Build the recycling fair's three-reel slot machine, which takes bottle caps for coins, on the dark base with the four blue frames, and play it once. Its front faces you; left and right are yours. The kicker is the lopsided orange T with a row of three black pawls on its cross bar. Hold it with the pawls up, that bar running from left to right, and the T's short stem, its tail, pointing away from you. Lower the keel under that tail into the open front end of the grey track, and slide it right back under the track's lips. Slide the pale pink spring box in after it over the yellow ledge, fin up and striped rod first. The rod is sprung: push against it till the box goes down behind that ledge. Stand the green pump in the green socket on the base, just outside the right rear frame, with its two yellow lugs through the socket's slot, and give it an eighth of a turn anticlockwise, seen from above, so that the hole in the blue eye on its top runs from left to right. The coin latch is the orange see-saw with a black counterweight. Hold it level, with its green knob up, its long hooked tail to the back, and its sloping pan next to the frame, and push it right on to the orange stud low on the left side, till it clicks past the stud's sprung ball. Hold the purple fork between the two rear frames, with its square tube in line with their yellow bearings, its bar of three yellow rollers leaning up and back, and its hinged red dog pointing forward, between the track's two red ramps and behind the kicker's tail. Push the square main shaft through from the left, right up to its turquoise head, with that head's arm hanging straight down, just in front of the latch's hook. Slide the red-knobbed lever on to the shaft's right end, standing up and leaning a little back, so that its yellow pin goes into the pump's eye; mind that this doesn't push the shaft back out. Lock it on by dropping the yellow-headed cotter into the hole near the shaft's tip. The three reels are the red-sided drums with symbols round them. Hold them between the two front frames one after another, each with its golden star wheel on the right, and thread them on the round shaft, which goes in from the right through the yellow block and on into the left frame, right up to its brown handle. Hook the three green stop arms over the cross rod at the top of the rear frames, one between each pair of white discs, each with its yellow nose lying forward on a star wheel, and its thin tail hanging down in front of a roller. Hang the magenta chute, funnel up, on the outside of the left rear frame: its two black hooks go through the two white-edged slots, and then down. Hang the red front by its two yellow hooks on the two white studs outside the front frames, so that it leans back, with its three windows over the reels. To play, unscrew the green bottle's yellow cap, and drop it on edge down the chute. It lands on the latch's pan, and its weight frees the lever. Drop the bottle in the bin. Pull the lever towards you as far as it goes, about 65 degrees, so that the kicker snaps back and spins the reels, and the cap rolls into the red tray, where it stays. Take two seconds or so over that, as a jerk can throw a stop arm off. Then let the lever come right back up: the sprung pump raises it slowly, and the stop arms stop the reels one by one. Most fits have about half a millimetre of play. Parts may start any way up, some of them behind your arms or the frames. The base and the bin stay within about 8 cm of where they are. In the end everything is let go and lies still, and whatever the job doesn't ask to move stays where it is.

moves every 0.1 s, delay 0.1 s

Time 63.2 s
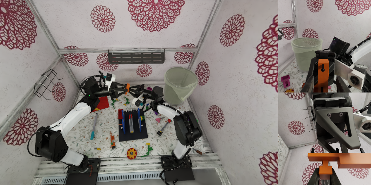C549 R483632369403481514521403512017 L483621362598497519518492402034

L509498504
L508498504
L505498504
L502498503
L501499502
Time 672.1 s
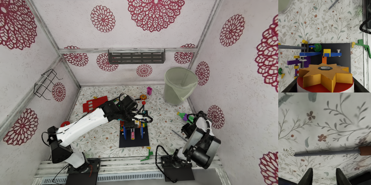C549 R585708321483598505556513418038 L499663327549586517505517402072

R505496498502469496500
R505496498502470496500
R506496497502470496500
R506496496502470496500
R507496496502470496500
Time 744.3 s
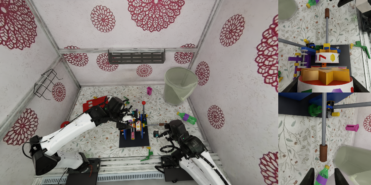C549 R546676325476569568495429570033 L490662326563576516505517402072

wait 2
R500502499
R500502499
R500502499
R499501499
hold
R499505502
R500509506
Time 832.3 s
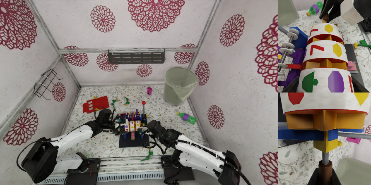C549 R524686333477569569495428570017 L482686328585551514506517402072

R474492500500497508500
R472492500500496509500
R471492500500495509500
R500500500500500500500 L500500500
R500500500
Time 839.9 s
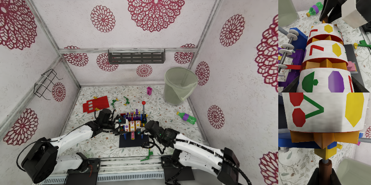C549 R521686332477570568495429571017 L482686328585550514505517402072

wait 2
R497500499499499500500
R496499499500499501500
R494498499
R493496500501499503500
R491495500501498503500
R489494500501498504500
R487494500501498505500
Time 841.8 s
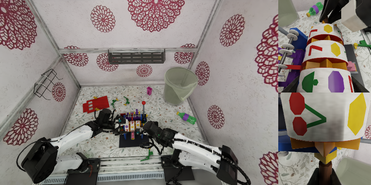C549 R520686332480569569495429570017 L482686328585550514505517402072

R477490500501495509500
R477490500500495510500
R477490500500494510500
R477490500500494510500
R477490500500494510500
R477490500500494509500
R477490500500494510500
R477490500500494510500 L500500500499500500515
R477490500500494510500 L500500500499500500515
R477490500500494510500 L500500500499500500509
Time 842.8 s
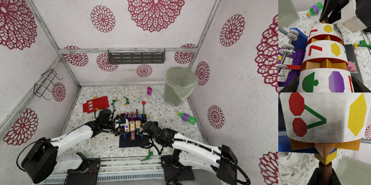C549 R520686332480569569495428570017 L482686328585550514505517402081

R477490500500494509500
R477490500500494509500
R477490500500494509500
R477490500500494509500
R477490500501494509500
R477490500501494509500
R477490500500494509500
R477490500500494509500
R477490500500494509500
R478490500501494509500
R478490500501494509500
R478490500500494510500
R477490500500494509500
R477490500500494509500
R478489500501495509500
R478490500501495509500
R477490500501495509500
R478490501501495509500
R478490501501495509500
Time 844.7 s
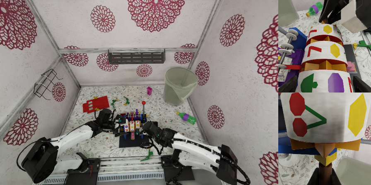C549 R520686332479569569496429570017 L482686328585550513505516401086

R479490501501495509500
R478490501501495509500
R478490501501495509500
R477490501501494509500
R476490500500494509500
R475490500501494509500
R475490500501494509500
R475490500501494509500
R476490500501494509500
R477490500500495508500
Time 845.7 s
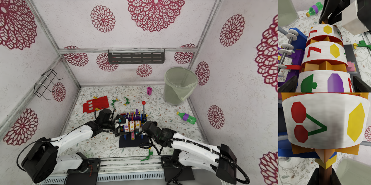C549 R519686332479569569496428570017 L482686328585550513505516401086

R477490500500495508500
R477490500500495508500
R477490500501495508500
R478489500501495509500
R478489500501495509500
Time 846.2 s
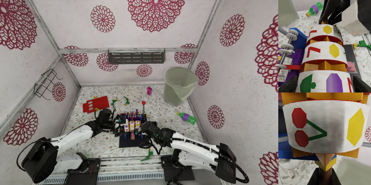C549 R518686332479569569496429570017 L482686328585550513505516401086

R478489500501494509500
R478489500501494509500
R478490500501494509500
R478490500501494509500
R478490500500494509500
R478490500500494509500
R478490500500494509500
R478490500501494509500
R500500500500500500500
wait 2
R499502499
R499502499
R499502499
R499502500
R499501500
R499501499
R498501499
R498501499
R499501499
R498500498499499500516
R498499497499499500516
R499497496500499500510
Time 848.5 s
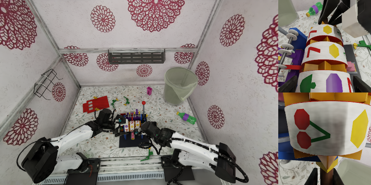C549 R518687332479570568495429571027 L482686328585550513505516401086

R500493497
R502492497
R503491497
R503491498
R503491499
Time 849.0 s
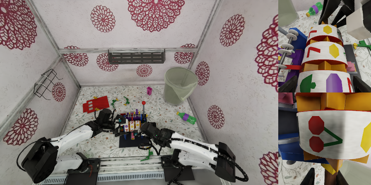C549 R517687330478571567493430571032 L482686328585550513505516401086

R503491500
R503491500
R503491500
R502492500
R502494501
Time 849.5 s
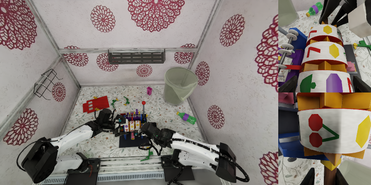C549 R517686330478571567494430571032 L482686328585550513505516401086

R502497502
R502498502
R501499502
hold
R501496498
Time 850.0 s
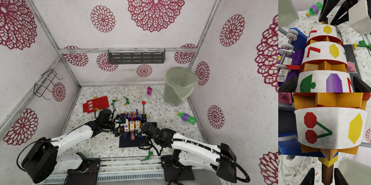C549 R518685330479570568494429571032 L482686328585550513505516401086

R501493495
R502487489
R504484485
R507483483
R510484482
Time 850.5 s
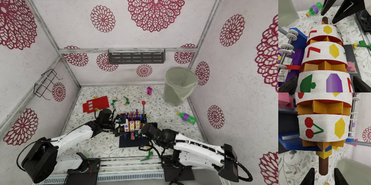C549 R518679326476568569495428569032 L482686328585550513505516401086

R510492488498502497500
R509499493498502497500
R507505497498502497500
R505506498499501497500
R503504499
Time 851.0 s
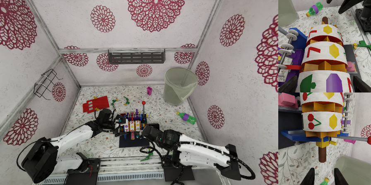C549 R519676324477569569496429570032 L482686328585550513505516401086

R502504499
R501504499
R501503499
R501503500
R501503500
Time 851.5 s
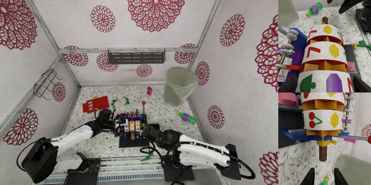C549 R520676323478569569495429570032 L482686328585550513505516401086

R501503500
R501503500
R501503500
R501503500
R501503500
R500502500
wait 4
L497498500
L494496500
L487490499
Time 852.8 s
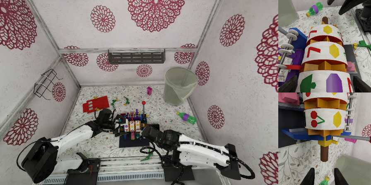C549 R520677323479570568494429570032 L482686328585550513506516401086

L481485497
L473476495
L468473492501501500500
L466479502498496502493
L467487511494492503493
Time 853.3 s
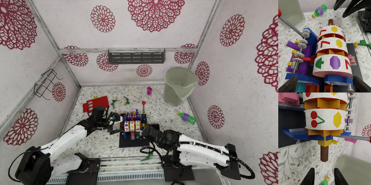C549 R520677323479570568494429570032 L472677331585549519511519402083

L472496515492490503500
L475500520491488503492
L476502524490486503492
L481502522492487503500
L482504527491483503493
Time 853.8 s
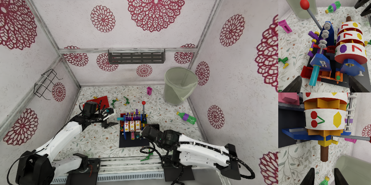C549 R520677323479570568494429570032 L462674340581552528525513404072

L483507532491480504493
L485507528492482504500
L487508535493480504492
L489508540494477504492
L491510549494474504488
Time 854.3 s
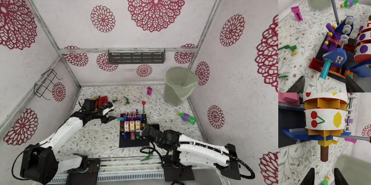C549 R520677323479570568494429570032 L458676349573558537542504409060

L492511552494472504492
L494506540496478503500
L496506540497478503500
L497507542497476503500
L497506537498480503500
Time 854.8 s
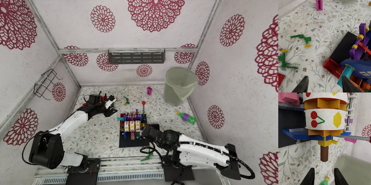C549 R520677323479570569494429570032 L456681364559565548564498423051

L498509538498478503500
L498510541497476503500
L499506536499480502500
L501510538498479503500
L501512539498477503500
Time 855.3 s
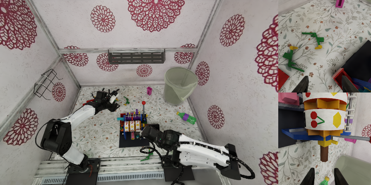C549 R520677323479570569494429570032 L457687378544571555580496441051

L502510536498479503500
L505515535498479503500
L505517535497477503500
L507516534497478503500
L510521532496478504500
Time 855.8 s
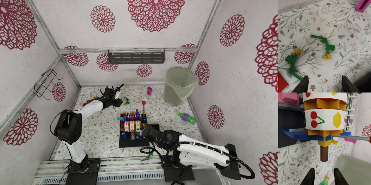C549 R520677323479570569494429570032 L462694393530574560591495459051

L509525528495478504500
L509526527495479505500
L503521518496483504500
L501519513496485505500
L500516510497486504500
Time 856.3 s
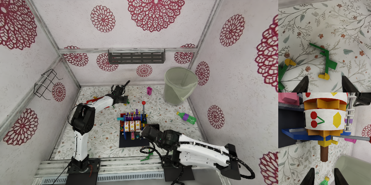C549 R520677323479570569494429570032 L468701402520578560597495474051

L502514511497487504500
L501516507497489505500
L500515504497490505500
L498514503497492505500
L497512503498492505500
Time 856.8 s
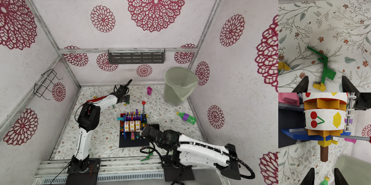C549 R520677323479570569494429570032 L472705407514579560599495484051

L496511503498493505500
L497511503498493505500
L498511502498493505500
L496510501499494505500
L494509498499495505500
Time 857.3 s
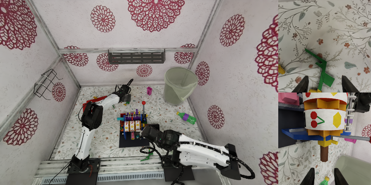C549 R520677323479570569494429570032 L474707409511580559599495489051

L493507498499496505500
L492506498499496504500
L493506498499496504500
L493506498499496504500
L494506498499497504500
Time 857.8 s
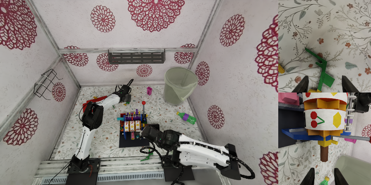C549 R520677323479570569494429570032 L473707409509580559599496490051

L496505499499498503500
L498502499
hold
hold
hold
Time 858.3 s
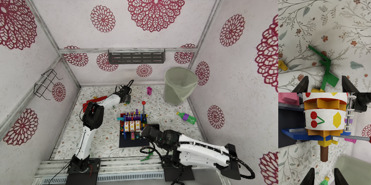C549 R520677323479570569494429570033 L472709408505581558600499493051

L501498501
L501498501
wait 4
L499505503501500500500
L498509507502499499500
L498515511503499499500
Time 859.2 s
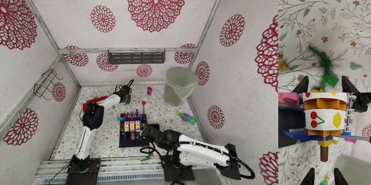C549 R520677323479570569494429570033 L472709409505581558600499493051

L499519513504499499500
L499519514504500499500
L498513511503500499500
L497509511503499499500
L497507511503499499500
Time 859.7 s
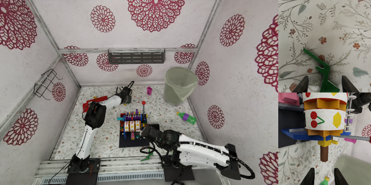C549 R520677323479570569494429570033 L473715411505580559600499493051

L497507512
L497507513
L497505514503500499500
L497503514503500499500
L497502512503500499500
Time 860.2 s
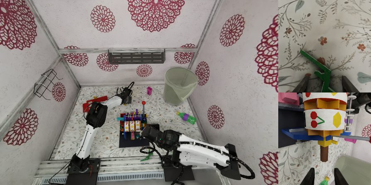C549 R520677323479570569494429570033 L473719413505580559600499493051

L497500510503500499500
L498499508
L498498508
L498498508
L498498508
L498499506
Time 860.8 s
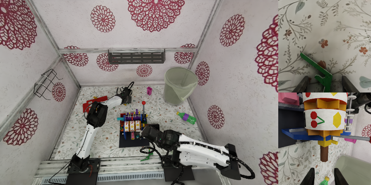C549 R520677323479570569494429570033 L472719414505580560600498494051

L498499504
hold
hold
hold
L501502498
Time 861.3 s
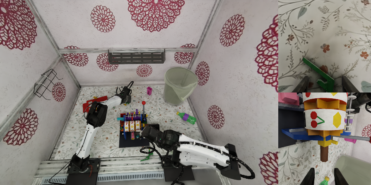C549 R520677323479570569494429570033 L472719416506578562600498493051

L500502498
L500502498
L500502498
L500502498
L500502498
L500502498
L500502498
L500502498
L500502499
L500502499
hold
L500501499500500501460
L500501499500500501460
L500501499500500501468
L500501499500500501474
L500501499500500501474
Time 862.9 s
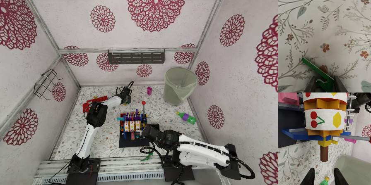C549 R520677323479570569494429570033 L472719416506579562600498493027

L500501499500500501474
L501499499
L502497498
L501488498
L500480499
L500468499
L500456499
L500457500
L501460502
L501464502503500498490
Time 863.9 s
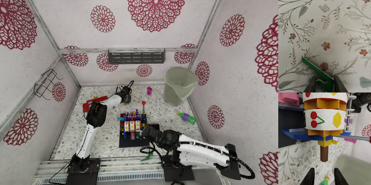C549 R520677323479570569494429570033 L471717415504581559600500493027

L502464503504500498490
L503463505505500497490
L504462505505500497490
L504464506506500497490
L503473505505500498490
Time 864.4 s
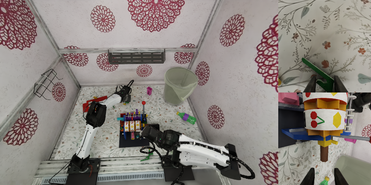C549 R520677323479570569494429570033 L471713414504581559600500493027

L501489502
L500503500
L500510499
L499510499
L499510499
L499509499
L499509499
L499509499
L499509499
L499509499
L499508499
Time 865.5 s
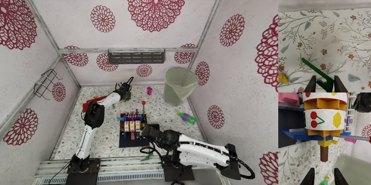C549 R520677323479570569494429570033 L472706416506578563600498493027

L499508499
L500505500
L500503500
hold
hold
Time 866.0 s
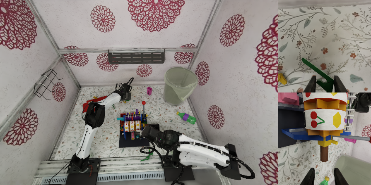C549 R520677323479570569494429570033 L472708415505579562600499493027

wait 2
R498494502497499503500 L501491492499499496490
R497489504495498507500 L502482485497498492490
R493482505492496511500 L505471475496496488490
R488476504491494514500 L509452470497495483490
R483474502490491516500 L512437468498495479490
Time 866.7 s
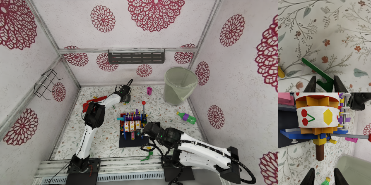C549 R520673326475571565500433574033 L471710410506582557600495497027

R480472501487489518500 L514430462497493475490
R478470501485487520500 L513434455495492472490
R476467500484486522506 L512441448492492471490
R475468497483484522506 L513445445490492471490
R475469495482483522505 L514447445490492470490
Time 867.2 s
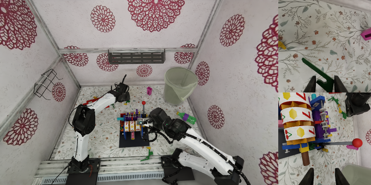C549 R517662331457572555511443582036 L475690397521580556596471505027

R475468494482483523500 L514449445490491470490
R475467493481483524500 L513451444489491470490
R475466491481483525500 L513451446489491470490
R475464491481483525500 L512452446489492470490
R475463490481483525500 L512454446489492470490
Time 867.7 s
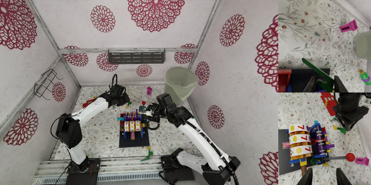C549 R511650336435566536514463592039 L480674378539575554581444519027

R476462490481484526500 L512456446489492469490
R477461490481484526500 L513456447490492469490
R483472487484487520500 L513458452491492470490
R488481485488490514500 L512461459493493472490
R492490483491493509500 L511467468494494475490
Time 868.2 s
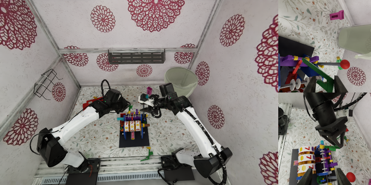C549 R504639338417552517509482598039 L484660357556565552556424535027

R495493486493495506500 L508475479495495481490
R496494489494496505500 L508478482496496484490
R497494489495496505500 L507479483497497485490
R497494491496496504500 L505480482498498486490
R498495494497497503500 L503478485499498486490
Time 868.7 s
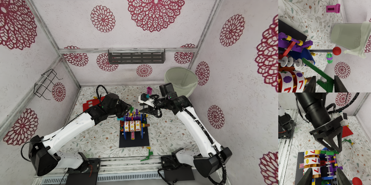C549 R503638335414550512506487599039 L486658350561560551543420542027

R499497496 L503478488500498487490
L504480489500498488490
L504481489500499489490
R500502502 L503482489500499490490
R500502502 L502482491501499490490
